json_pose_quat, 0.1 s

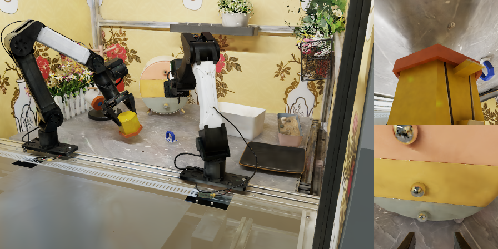R 468 28 140, 78 51 -37, 55 -84 0, 40. L 184 95 101, 1 -56 -83, 84 -45 31, 68. Camera -887 -568 528, 87 34 -34, 37 -93 0
{"right": {"position": [0.468, 0.028, 0.140], "rotation": [0.161, -0.794, -0.235, -0.537], "gripper": 0.040}, "left": {"position": [0.184, 0.095, 0.101], "rotation": [0.259, 0.841, 0.456, -0.135], "gripper": 0.068}}

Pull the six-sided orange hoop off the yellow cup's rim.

{"left": {"position": [0.188, 0.081, 0.126], "rotation": [0.350, 0.872, 0.333, -0.084], "gripper": 0.057}}
